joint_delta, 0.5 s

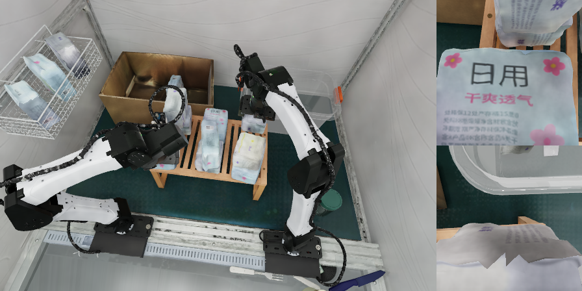R joints 30 110 119 -83 12 32, 372 -125 249, 35 -4 -94, -7 -100 2, 74. L joints -56 65 69 -75 -31 -55, 195 163 240, 58 5 -81, 7 -100 -1, 74. Camera -167 -34 879, 53 3 -85, 11 -99 3

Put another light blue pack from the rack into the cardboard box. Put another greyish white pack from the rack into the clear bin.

R399507535594499375490 L784396524500621773489
